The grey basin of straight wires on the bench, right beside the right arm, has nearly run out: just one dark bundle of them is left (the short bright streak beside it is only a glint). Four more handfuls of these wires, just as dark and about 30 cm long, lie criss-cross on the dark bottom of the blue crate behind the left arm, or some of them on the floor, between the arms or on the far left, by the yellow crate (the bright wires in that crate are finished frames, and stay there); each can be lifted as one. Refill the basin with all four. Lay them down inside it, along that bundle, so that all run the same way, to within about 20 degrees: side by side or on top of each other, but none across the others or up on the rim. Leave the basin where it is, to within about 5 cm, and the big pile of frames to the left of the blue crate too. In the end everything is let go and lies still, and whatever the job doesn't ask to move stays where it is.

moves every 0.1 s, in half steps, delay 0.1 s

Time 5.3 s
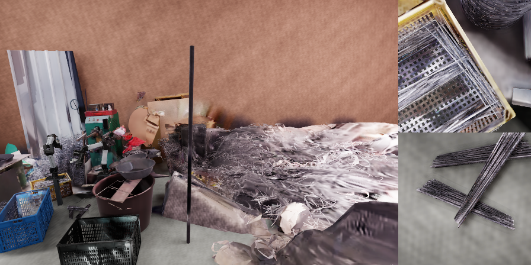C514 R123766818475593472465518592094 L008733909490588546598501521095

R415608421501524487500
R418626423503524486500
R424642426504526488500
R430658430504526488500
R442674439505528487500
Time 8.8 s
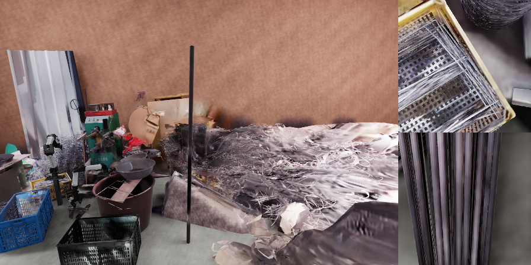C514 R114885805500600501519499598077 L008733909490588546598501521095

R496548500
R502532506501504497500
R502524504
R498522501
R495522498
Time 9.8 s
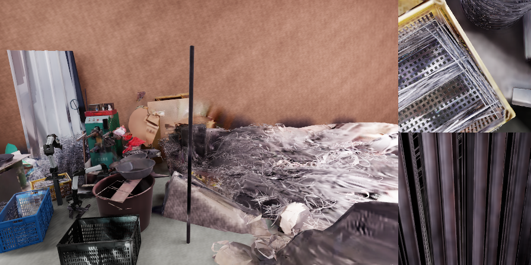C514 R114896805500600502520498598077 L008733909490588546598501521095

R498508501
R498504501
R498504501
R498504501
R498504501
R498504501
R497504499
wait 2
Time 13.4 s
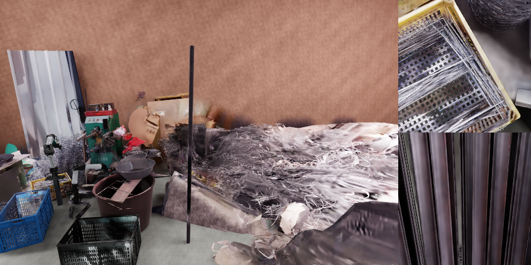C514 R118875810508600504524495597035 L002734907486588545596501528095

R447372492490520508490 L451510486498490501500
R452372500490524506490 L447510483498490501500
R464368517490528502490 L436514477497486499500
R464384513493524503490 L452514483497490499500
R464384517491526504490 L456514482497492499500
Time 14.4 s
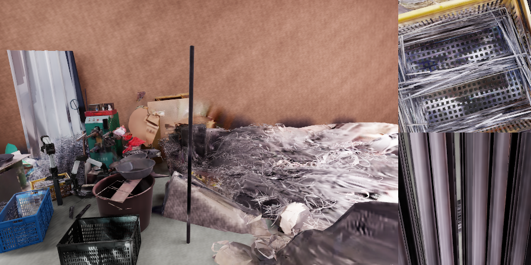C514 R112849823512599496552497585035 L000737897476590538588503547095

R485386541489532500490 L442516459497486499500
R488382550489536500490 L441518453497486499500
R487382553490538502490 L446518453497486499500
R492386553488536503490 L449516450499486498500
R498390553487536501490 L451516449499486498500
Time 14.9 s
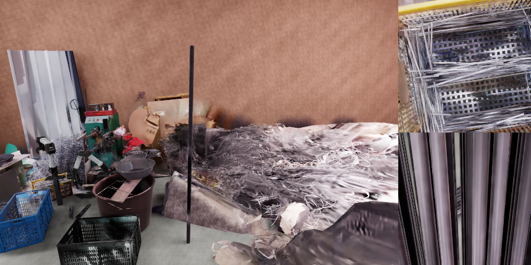C514 R113836834513599490569498572035 L000739886471590532580504559095

R503394553487536501490 L454518446499488498500
R507398553489536500490 L455518445498488496500
R511400554487536501490 L459520443498488496500
R516400554487536501490 L461518443498488496500
R519404555487534501490 L463516442501488497500
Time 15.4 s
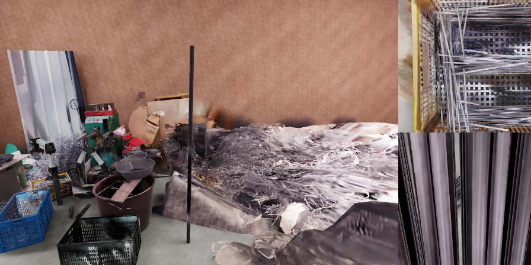C514 R115823848512598482584500554035 L000742873468591527572505570095

R523406555488534503490 L466516438501488497500
R527408554486534504490 L468516438501488497500
R530410552486534504490 L471518436501488497500
R533412553487534505490 L475518435501488497500
R535416553488534507490 L479518433501488497500
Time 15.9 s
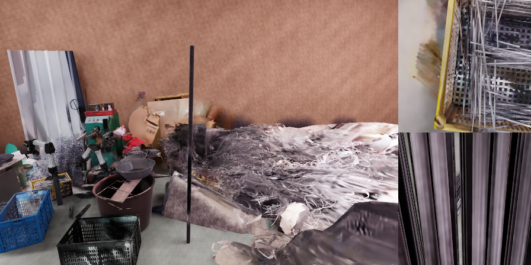C514 R120812861507597476595502532035 L000744858465591521562505578095

R538418549488534507490 L479518435501488497500
R541420548490534508490 L483520433501488497500
R543422547490532508490 L485520433501488497500
R545424546491532510490 L489520431503488497500
R549426545492530512490 L491518430503488497500
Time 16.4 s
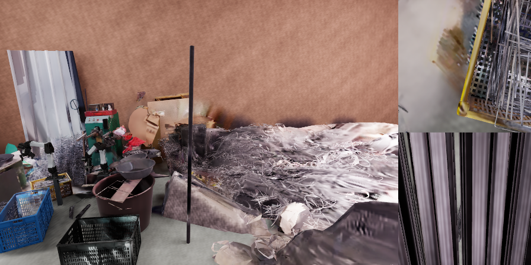C514 R128801875497596473600505507035 L000746843463592516551506586095

R551428544495528513490 L495520431503488497500
R552430541495526515490 L496518432503488497500
R554432541498526516490 L500518433504490498500
R556434540501524517490 L504518431504490498500
R557434537502524516490 L506518430504488498500
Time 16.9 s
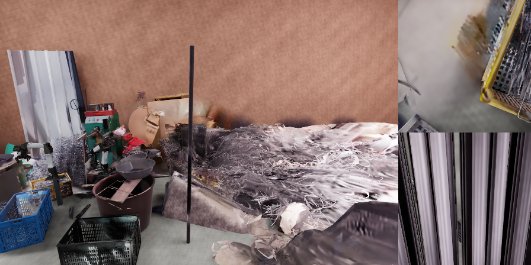C514 R138792887485596476598511483035 L000748827462592511540506591095

R558434535507522517490 L509518433504488498500
R558434535511520515490 L510520435503490497500
R556432535513518516490 L514522434504490498500
R534444525512510512490 L508518458506494498500
R534438529516508513490 L511516459504494498500
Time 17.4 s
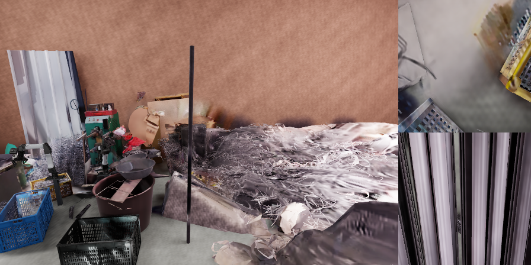C514 R152785895478596483591514462035 L000750812462592506529506596095

R535430537522508512490 L515516457506494498500
R545420551530514514490 L519516442506490500500
R535428542528510510490 L517516452506492498500
R539430536528506506490 L517514456504494500500
R545432535527506502490 L519514457504494500500
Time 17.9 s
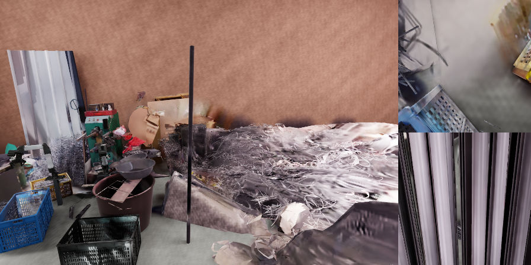C514 R161778902476597493587518453035 L000753802462593503521506598095

R557424543529510501490 L524514449504490500500
R544432538529506501490 L521516457504492500500
R547432539532504498490 L522518460506492500500
R552434537530502494490 L526518459506492500500
R564426540529506492490 L533520449506490500500
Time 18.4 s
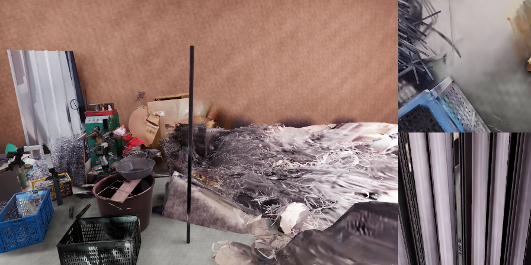C514 R172771907478598502581519445035 L000753791461592499513506599095

R552434537527504491490 L527518461506492500500
R553438539526502489490 L526518463506494500500
R558440536524502486490 L530518464506494500500
R573434539524504486490 L539520453506490500500
R560440536524502486490 L530516464505492502500
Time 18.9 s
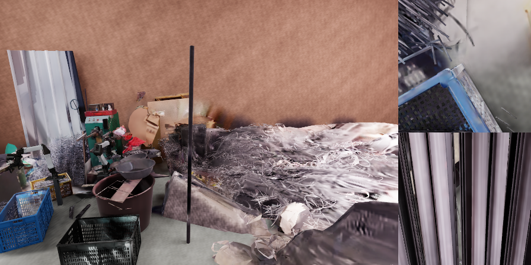C514 R184765912484598508576517438035 L000756780463593496503506600095

R562442535524500484490 L532516467505494502500
R568444533521500483490 L534516468505494502500
R580438536520504481490 L544518460507490501500
R568442533523502482490 L534518468507492501500
R571446529522500480490 L533520471507494501500
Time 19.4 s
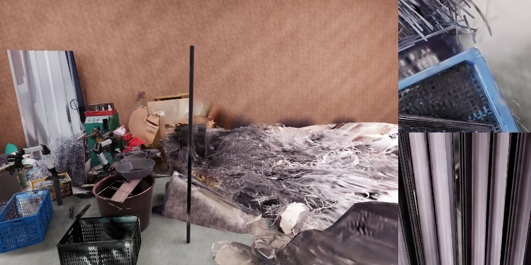C514 R198760917491599510572514432035 L000757771463593492494506600095

R575448525519500479490 L536518472505494502500
R590446530517504478490 L546518466505490502500
R574448528518502480490 L539518473507492501500
R577450524517500478490 L539520475508492503500
R582452520517500478490 L542520476508494503500
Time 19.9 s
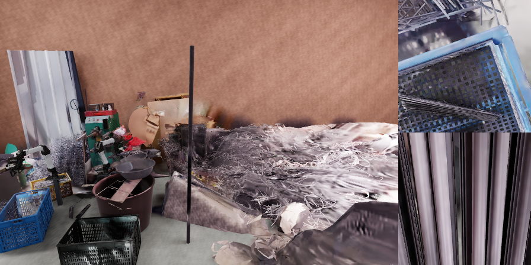C514 R210758919496599510570510429035 L000759764464593489486506599095

R596450518516502476490 L550518470506490504500
R581452518516502476490 L539516479506494504500
R582454516515500474490 L540518481506494504500
R588456513513500475490 L542520482506494504500
R600456512513502475490 L555522477506490504500
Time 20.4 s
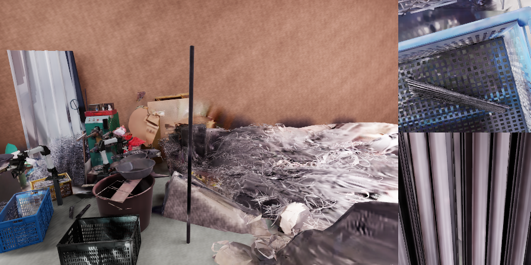C514 R224758919499600508567506426035 L000760758464592486478507597095

R587456511513502475490 L542520482508492503500
R587458507513502473490 L541518485506494504500
R590458502513500473490 L544518486507494506500
R601460499511502474490 L555516481505490507500
R590458502511502474490 L545516488506492504500
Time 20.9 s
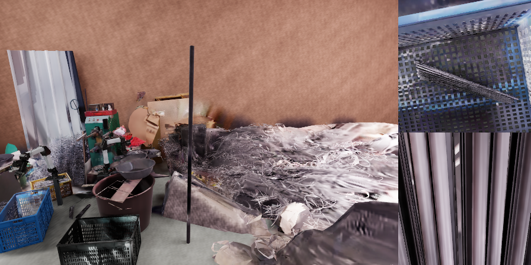C514 R239759917501600506562503422035 L005762752466592483469506595095

R591460499510502472490 L544518491506492504500
R593462494510500472490 L546518492505494507500
R596462491508502473490 L554518490505492507500
R589462491508502473490 L549518493507492506500
R575470497508500473490 L536518498507494506500
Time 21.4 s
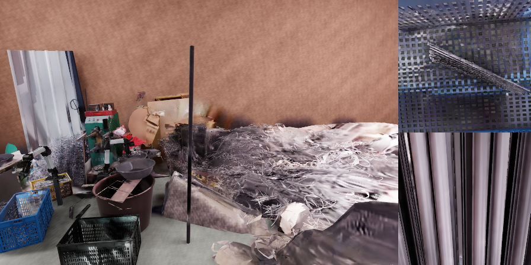C514 R254763913504600502559500419035 L018764749468592479460506591095

R558472500511498474490 L526516500505498507500
R550474501509498475490 L524512501505496507500
R548478502510498476490 L525514503505496507500
R542482502509498479490 L517514504507498506500
R538484502507498480490 L513516505507500506500
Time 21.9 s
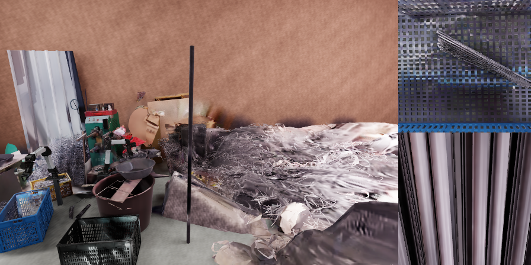C514 R259766912506600503559499419035 L023765747468592477456507590095

R535480501507500480490 L510514504507500506500
R536476502509500479490 L510512504505500507500
R535476501509500479490 L510512504505500507500
R537476500507500480490 L509510505505500507500
R531472502507498480490 L502512506505500507500
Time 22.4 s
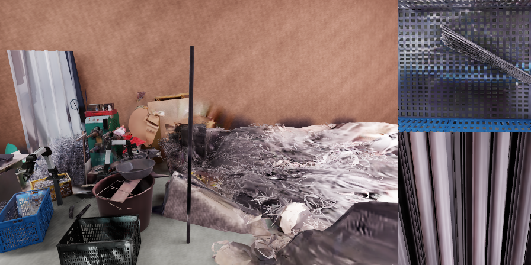C514 R261769911506600503558498418035 L027766747469592477455507589095

R528468506507498480490 L499510507505500507500
R526464506509498479490 L494510507505502507500
R524462505507498480490 L495510509508502508500
R524462505507498480490 L495510509508502508500
R524462505507500480490 L495510509508502508500
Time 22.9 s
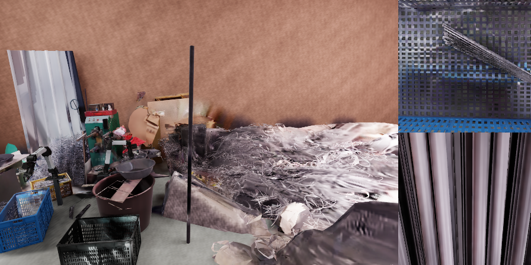C514 R262770911507600503558498419035 L027766747468592477455507589095

R521462504507500480490 L495508509507502506500
R517464504506500482490 L495504509504500505500
R512464502506500484490 L497502508
R507468501506500489490 L498500505
R505478502503500492490 L502500504
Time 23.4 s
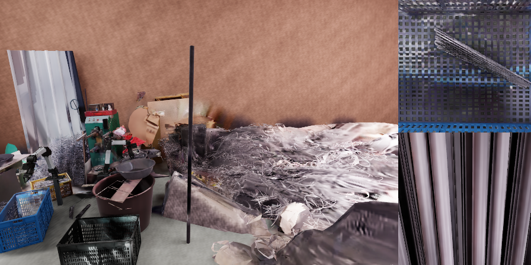C514 R264767911513599505558496419035 L026767747465592479455503589095

R506490504
R506498504
R504500505
R503502503
R502502504
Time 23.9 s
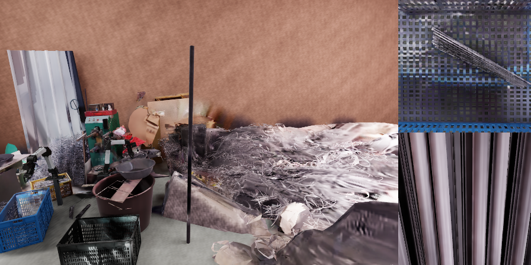C514 R264765911516599506558495419035 L026767748465592479455503589095

R501504502
R501504502
R500506500
R500506500
R500506500
R500506500
R503536501502500499490
R503564503503500497490
R503568503
R496574502
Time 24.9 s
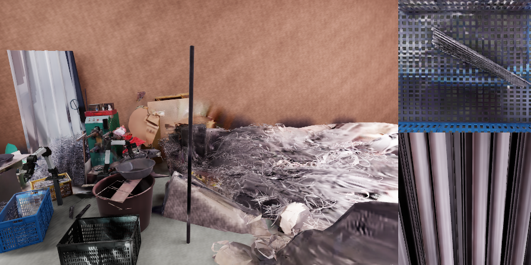C514 R265772911515599505558496419035 L026767748465592480455503589095

R502570504505500496490
R507566506506500493490
R502550504505500496490
R496534502
R496530500502500499516
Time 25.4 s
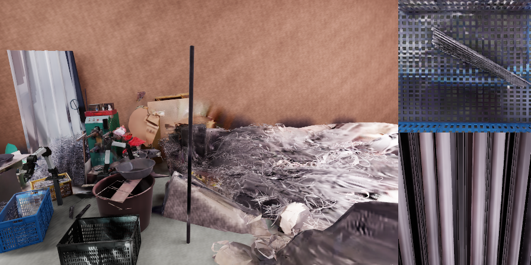C514 R265780911518598506558495419034 L026767748465592480455503589095

R496530500503500501516
R496530500503500501515
R484534492497502508500
R475536487494502511500
R472538484494502511500
